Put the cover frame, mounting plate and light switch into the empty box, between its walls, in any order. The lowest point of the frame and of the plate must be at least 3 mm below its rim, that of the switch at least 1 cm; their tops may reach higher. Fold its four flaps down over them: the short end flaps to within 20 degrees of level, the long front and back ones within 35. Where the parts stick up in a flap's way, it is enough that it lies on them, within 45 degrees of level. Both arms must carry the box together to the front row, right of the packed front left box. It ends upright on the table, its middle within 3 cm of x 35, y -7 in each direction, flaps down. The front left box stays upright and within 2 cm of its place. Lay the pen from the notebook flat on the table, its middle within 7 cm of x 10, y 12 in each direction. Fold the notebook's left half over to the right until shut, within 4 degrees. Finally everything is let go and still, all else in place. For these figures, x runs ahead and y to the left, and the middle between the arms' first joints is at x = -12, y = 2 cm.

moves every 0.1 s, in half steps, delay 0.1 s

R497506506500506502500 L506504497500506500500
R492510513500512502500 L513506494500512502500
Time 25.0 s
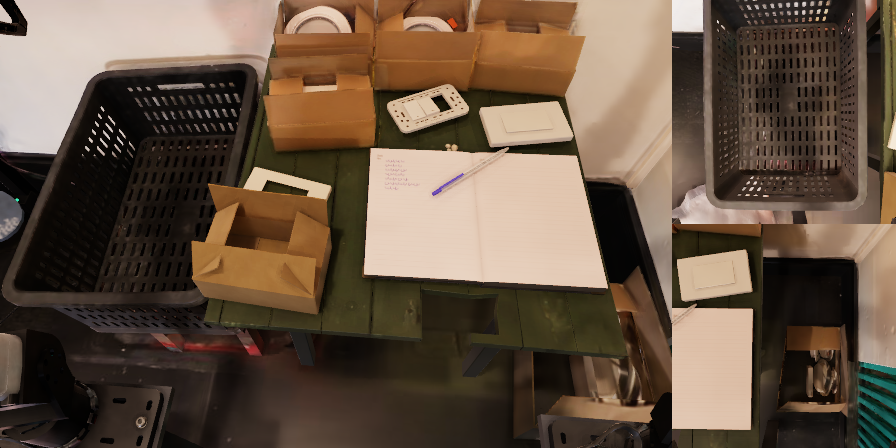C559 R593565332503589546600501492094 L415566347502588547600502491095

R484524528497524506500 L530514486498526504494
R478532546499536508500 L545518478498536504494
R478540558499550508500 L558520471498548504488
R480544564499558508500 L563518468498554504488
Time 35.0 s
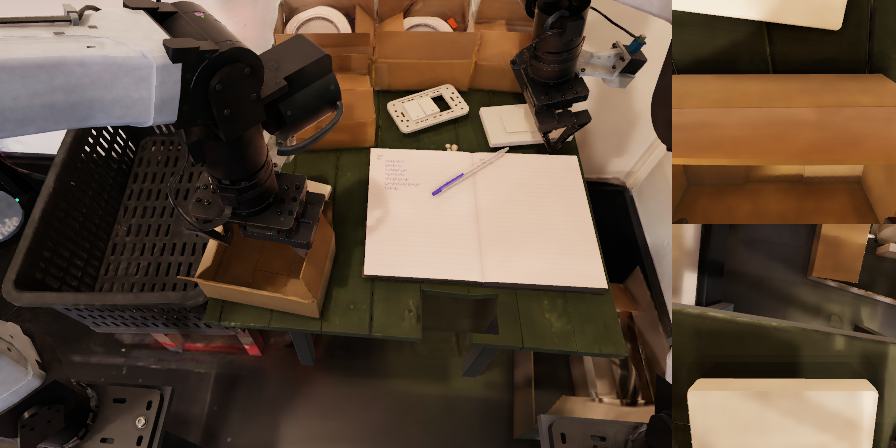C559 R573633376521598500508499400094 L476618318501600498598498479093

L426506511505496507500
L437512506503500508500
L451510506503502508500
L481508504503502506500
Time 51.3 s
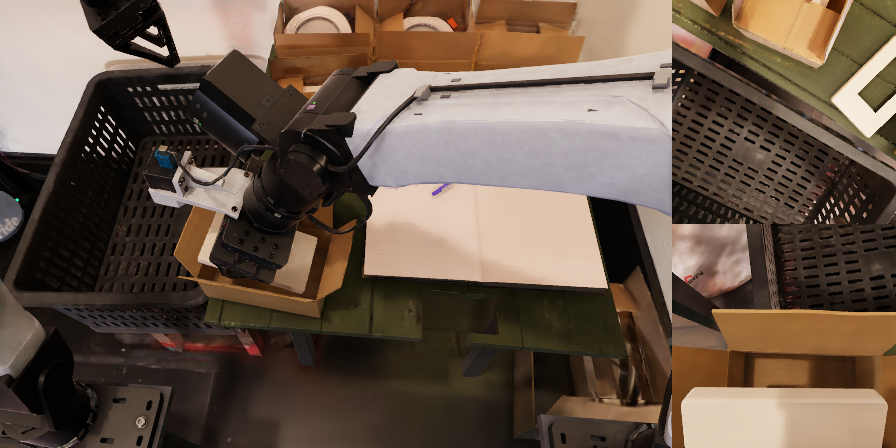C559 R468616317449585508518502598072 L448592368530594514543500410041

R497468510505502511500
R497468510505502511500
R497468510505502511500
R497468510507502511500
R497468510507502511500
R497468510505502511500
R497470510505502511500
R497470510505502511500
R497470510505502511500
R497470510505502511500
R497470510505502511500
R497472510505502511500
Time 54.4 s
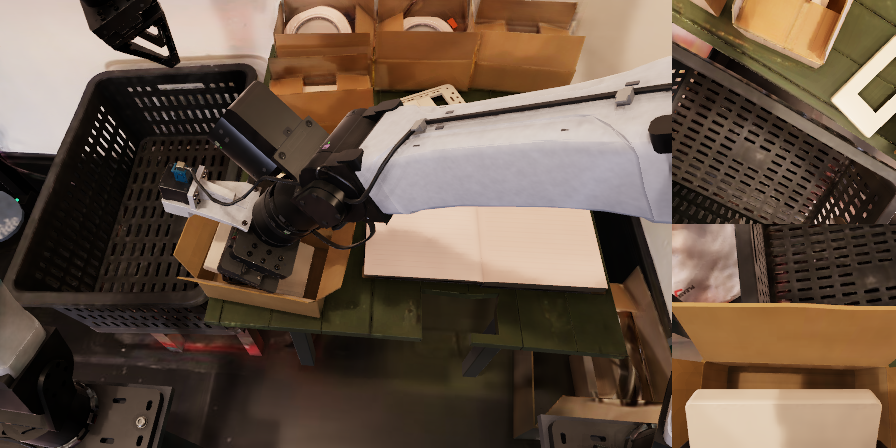C559 R467622319442580512519499598082 L448592368530594514543500410041

R504536497495500493500
R506536497495500491500
R506534497495500491500
R506534499495500491500
R506534497495500491500
R506534497495500491500
R506522497495500491500
R506508497495500491500
R506478499495500491500
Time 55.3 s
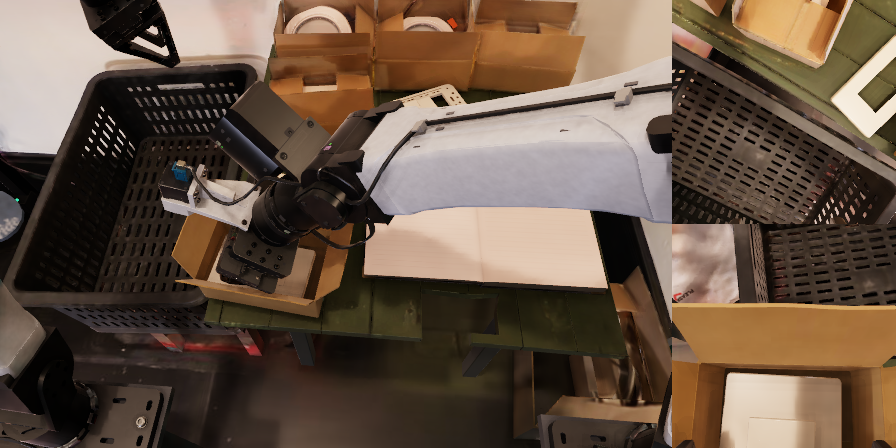C559 R467622319442580512519499598079 L448592368530594514543500410040

R504448499497500494500
R504448501497500496500
R516438502499500494500
R523434507497498490500
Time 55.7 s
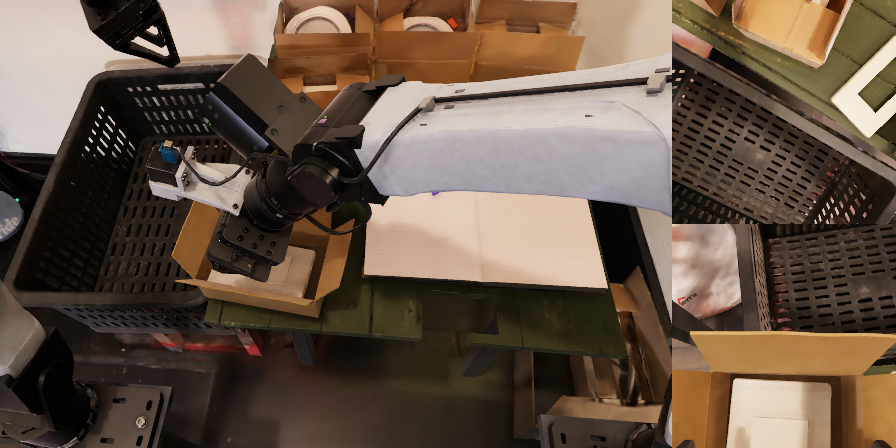C559 R466614320441580512519499598079 L448592368530594514543500410040

R523450507497498490500
R540460521500494488500
R559476530502492482500
R558486532502490482500
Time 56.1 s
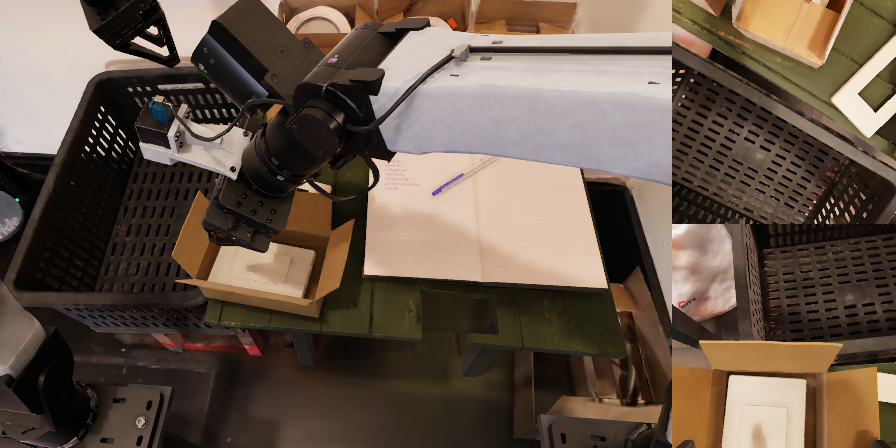C559 R469605324443581512518497598079 L448592368530594514543500410040

R562490538504488482500
R564494539504484482500
R569496545506482483500
R552498533504486486500
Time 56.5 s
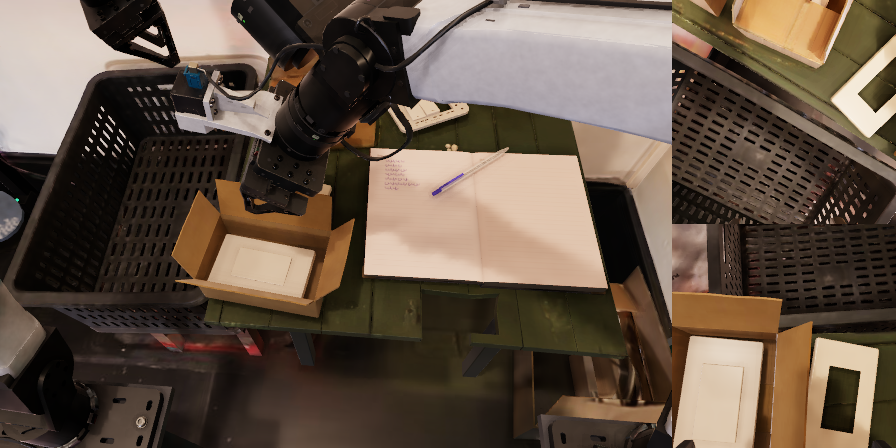C559 R479602333447584514514492599079 L448592368530594514543500410040

R552502531504484484500
R554506533504482484500
R561504544504480482500
R552512537502484484500
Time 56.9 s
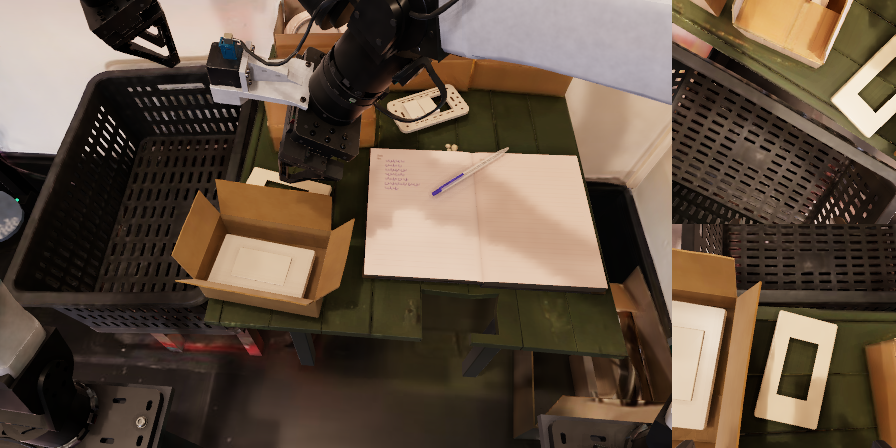C559 R487598341449585516508486599079 L448592368530594514543500410040

R554522537500484482505
R554536535499482480505
R561538542497480477500
R550536533496484481500
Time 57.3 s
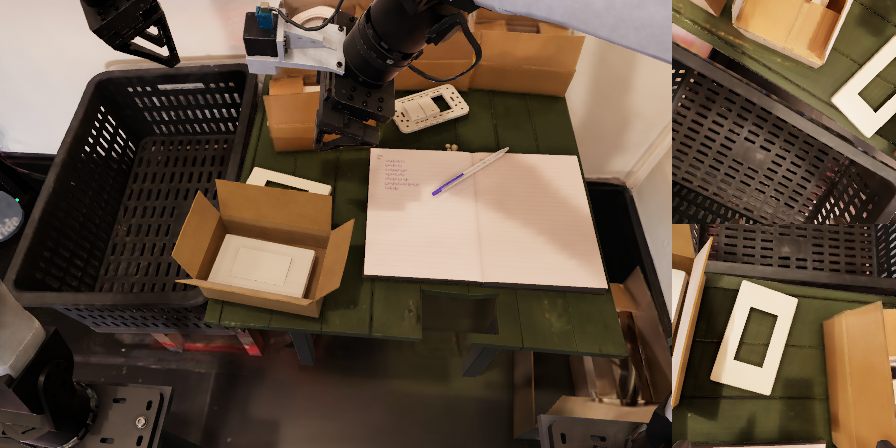C559 R495597350452586519502480598083 L448592368530594514543500410040

R554536535496484481500 L504502497500504502500
R554538533497482479500 L509504495500506502500
R561540546499482480500 L511506493499510504500
R550542533494484481500 L511506493499510504500
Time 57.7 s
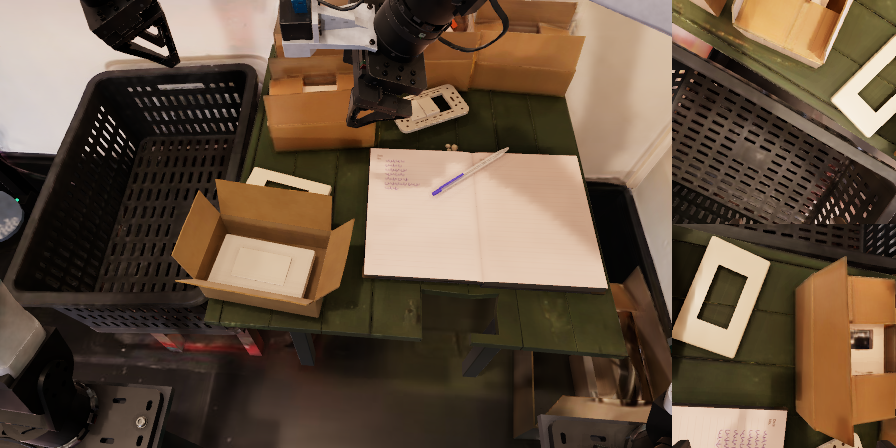C559 R503597359456587521496475597083 L448592368530594514543500410040

R554544533494486481500 L520510488499516506500
R556544536496484481500 L526516485499522508500
R563546544497482479500 L533518482499526510500
R552546533494486481500 L524518483499522510500
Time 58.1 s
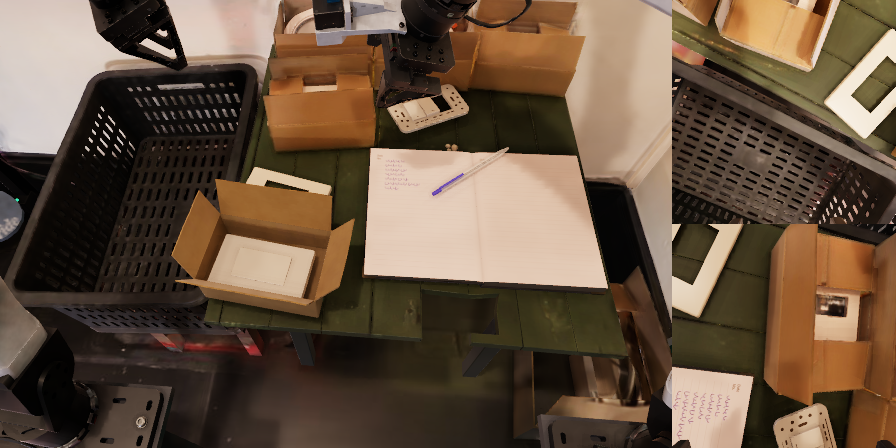C559 R512598367459589522489471595083 L452592367530595512535501406040

R556548536494486481500 L525522481498524512500
R558550534495484479500 L527524479498528514500
R565548545497482479500 L533528476498532516500
R554548533494486481500 L525528479496526514500
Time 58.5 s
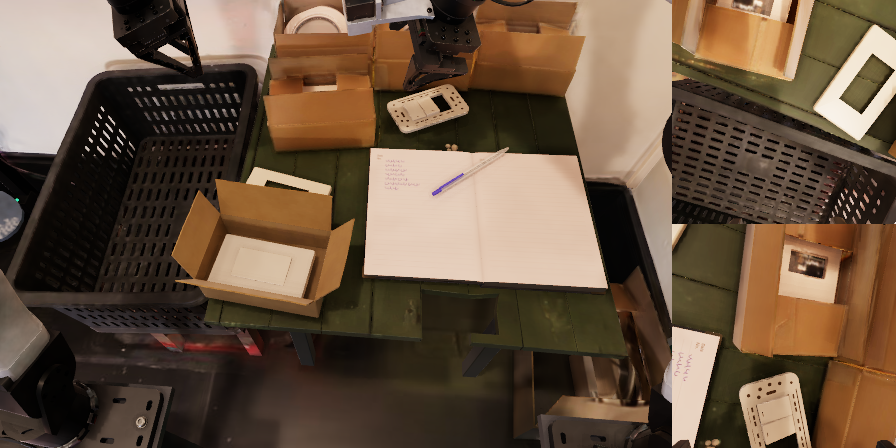C559 R520599376462589524482467593083 L457594365528596509522502403040

R560552534495486479500 L525528477498528514500
R560554534495486479500 L529530476498532516500
R558552536495486479500 L532532474498534516500
R551552527490488481500 L538540471496540518500
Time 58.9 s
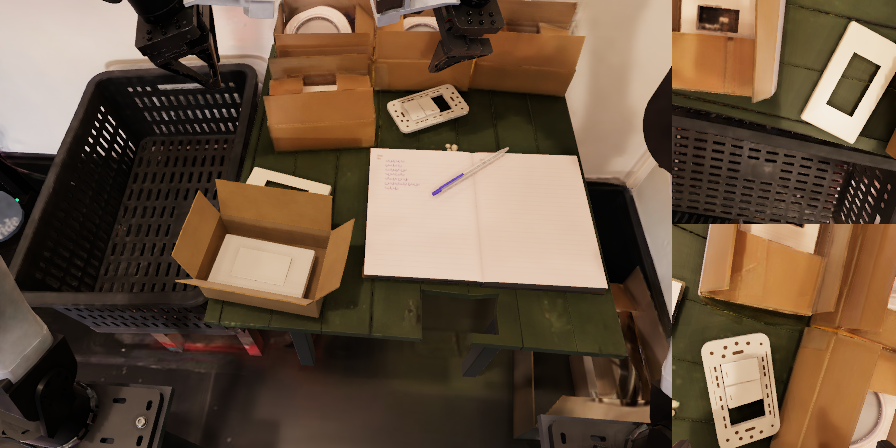C559 R528600384465590527476463590083 L463597363524597505508504400040

R545552514488490482500 L538544471495542520500
R527548497486492486500 L523534477498532516500
R516548486483496488500 L521532479498530516500
R510546485485498490500 L515530480500528514500
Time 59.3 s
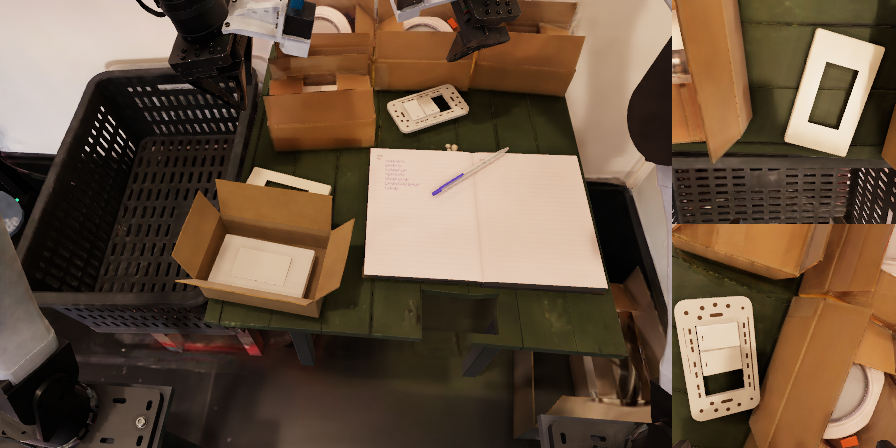C559 R532601388467590527472463588083 L470602359519598500490502401040

R510546485485498490500 L514534482498528514500
R508546487485500492500 L514534482498526514500
R508546487485500492500 L512532485498522512500
R508546487485500492500 L508528487499520510500
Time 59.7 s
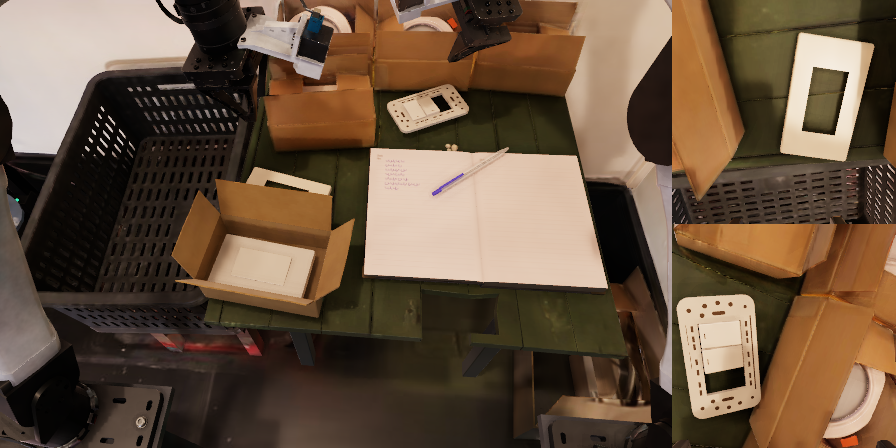C559 R532601388467590527471463588083 L473605358515599498478502402040

R508546487485500492500 L507528489499518510500
R508546487485500492500 L506528489499516510500
R508546487485500492500 L504526488499512510500
R508546487485500492500 L504522488499512510500
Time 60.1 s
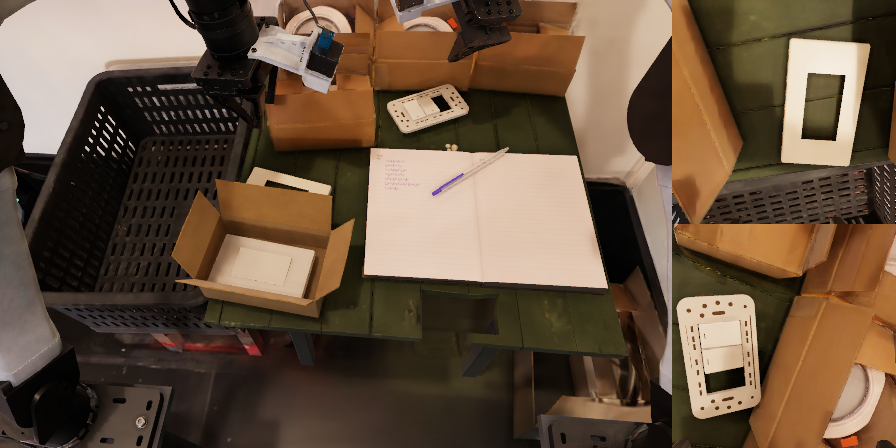C559 R532601388467591527471463588083 L474607357513599498472502404040

R508544487485500492500 L502522488499512508500
R506534489487500494500 L501520490497510508500
R503518490492500497500 L499518492497508508500
R503502494 L497514494497504506500
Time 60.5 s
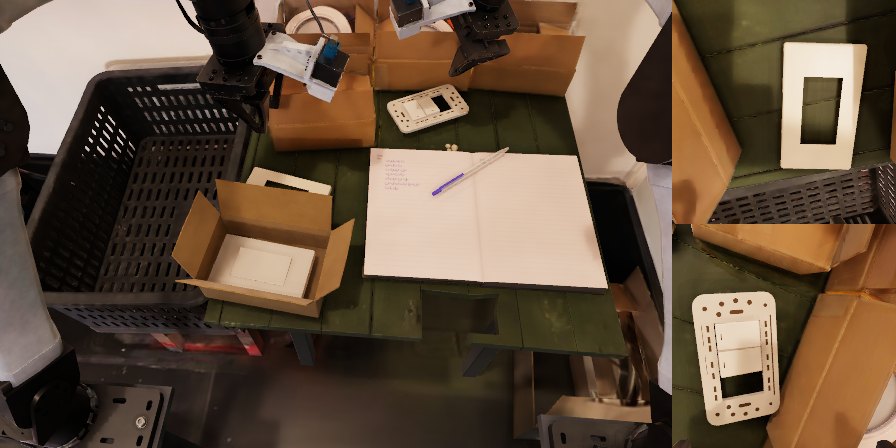C559 R533607386470593521470470590083 L475608357512599497468501405040

R500494498 L497510494499504506500
R500494498 L497508494499504506500
R500494498 L497508492499504506500
R500494498 L497508492499504504500
R500494498 L497508492499504504500
R500494498 L497508492499504504500
R500494498 L497508492499504506500
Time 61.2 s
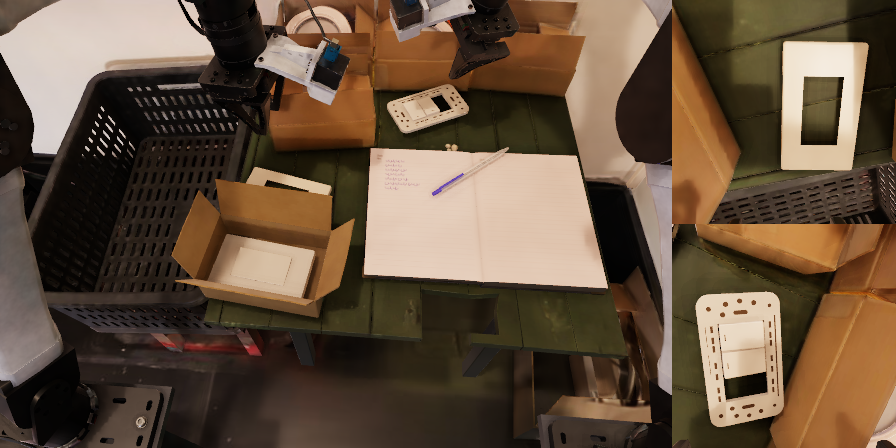C559 R533607386470593521470470590083 L475608357511599497468501405040

R500494498 L497508492497504506500
R500494500 L497506492
R500494500 L495506493
R500494502 L495506493
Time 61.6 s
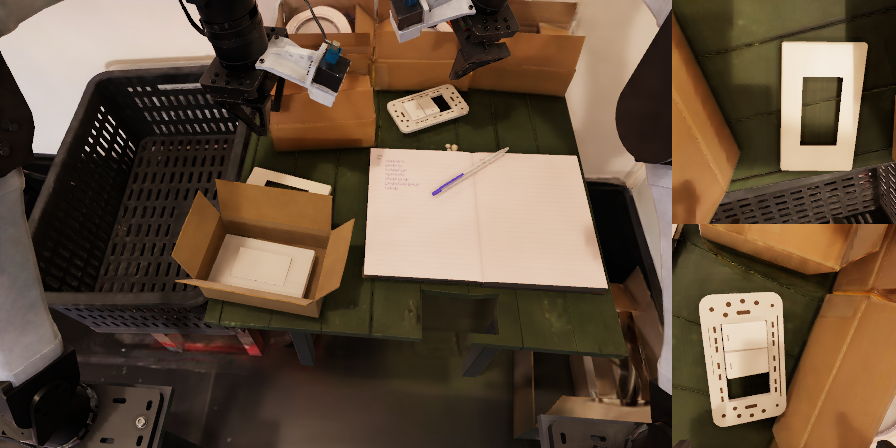C559 R533607386470593520470471591083 L475609357511599497467501406040

R494500499499500504500 L503522490
R490508497495498507500 L510538487
R481518493490496515500 L520566484
R471530490485494522500 L528582486
R467538490481494526500 L534590490
R461548487476492533500 L533592496
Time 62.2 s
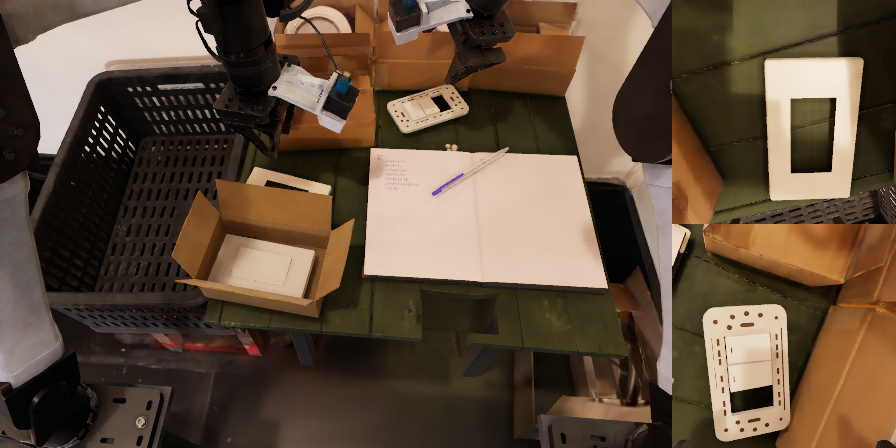C559 R531611385465592515470473592083 L478619353509599494465497406040

R454554484473492537500 L530592500
R456556482475492537500 L522584505506496499500
R458554482478492533500 L513576506506496499500
R467554488481494526500 L509558509506496499500
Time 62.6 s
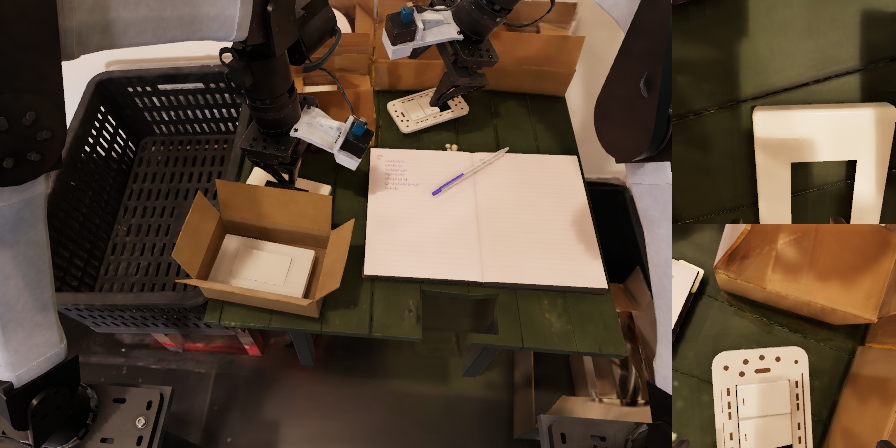C559 R526620383453588503470481594083 L481633351509599494465497406040

R475556493484496518500 L507542509
R483544494488496513500 L505526507
R488534498493498511500 L502516502
R490524501495498509500 L498512498
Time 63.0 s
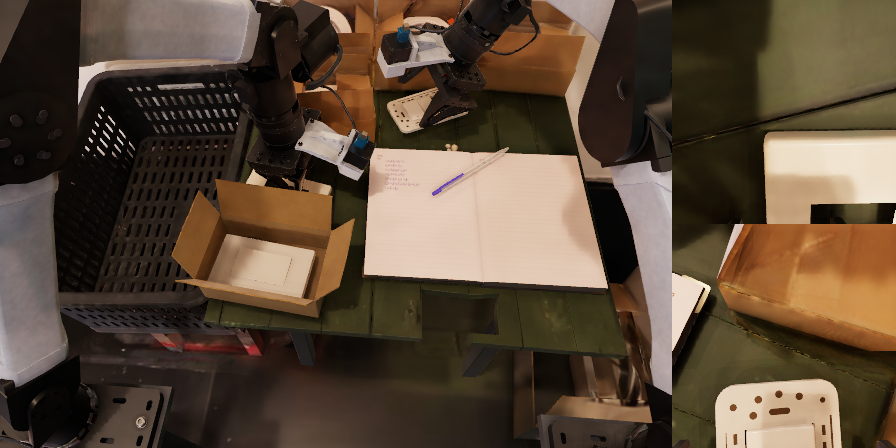C559 R524627382449586496470486594083 L483637353511599497466501406040

R490522499495500507500 L497512496
R494530499493500505500 L495512493
R494528499493500505500 L495512493
R494528499493500505500 L495512491497498506500
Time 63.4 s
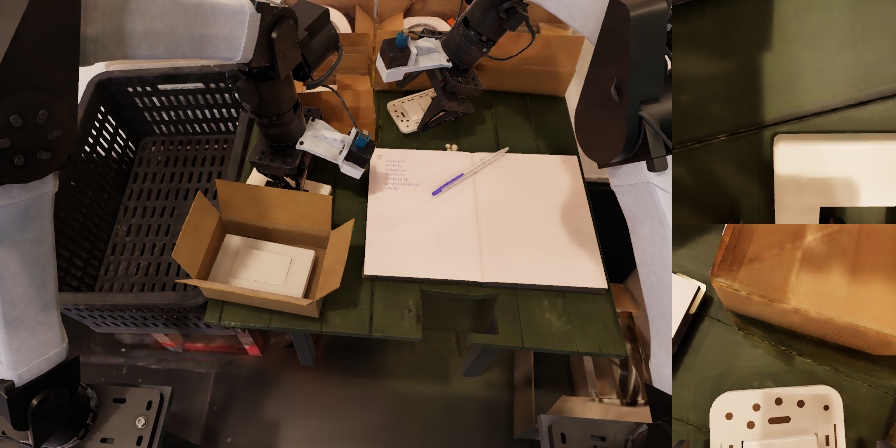C559 R524630382449586495469487594083 L483637354511599497466501406040

R494522499495500505500 L495512491497498506500
R496526499495500505500 L495512491
R496532499496502503500 L495512491
R496532499496502503500 L495510493
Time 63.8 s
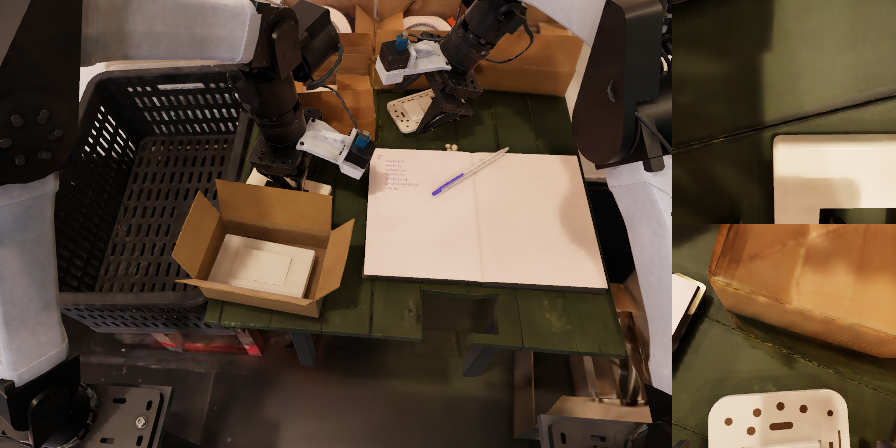C559 R524630382448585495469487594083 L483637353511599497466501406040

R496532498496502503494 L495510493
R498530498496502503494 L495508493
R498528498496502503500 L495508493
R498522498 L495508493
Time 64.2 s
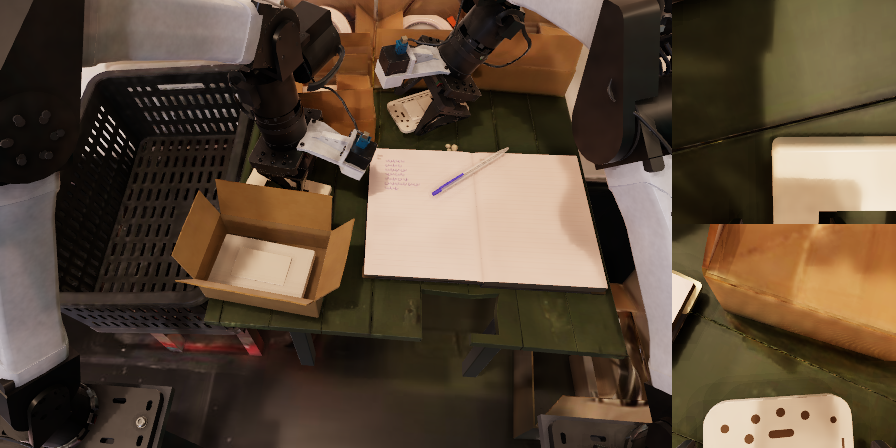C559 R523632382447585495469487594078 L483637353511599497466501406040

R498520498 L495508493
R500520498494502501500 L495508493
R500520498494502501500 L495508493
R500520498494502501500 L495508493
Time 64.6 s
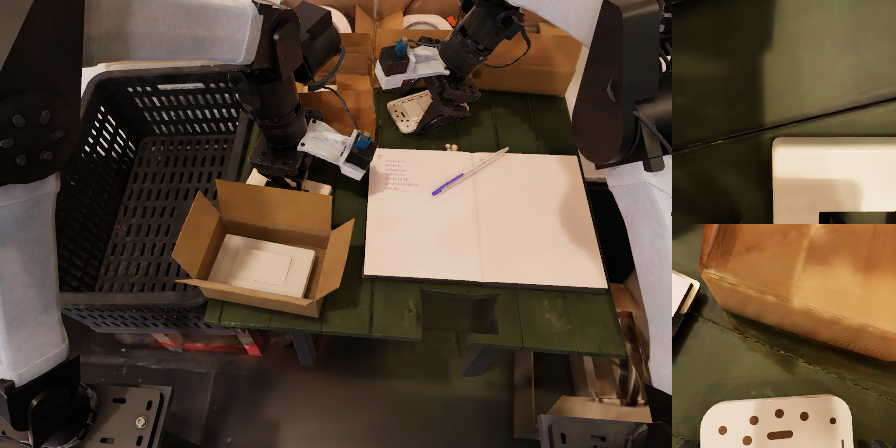C559 R523632382447585495469486594077 L483637353510599498466501406040

R498520498 L495508493
R500520498 L495508493
R500518498 L495508493
R498520498 L495508493
R500520498 L495508493
R500518498 L495508493
R500518498 L495508493
R498520498 L495508495
R498520498 L495508493
R500518498 L495508493
R500520498 L495508493
R500520498 L495508493
R500518498 L495508493
R500520498 L495508493
R500520498 L495506495
R498520498 L495508493
R498520498 L495508493
R501516494 L495508493
R504514488 L495508493
R504516488494502501500 L495508493
R501518490 L495508495
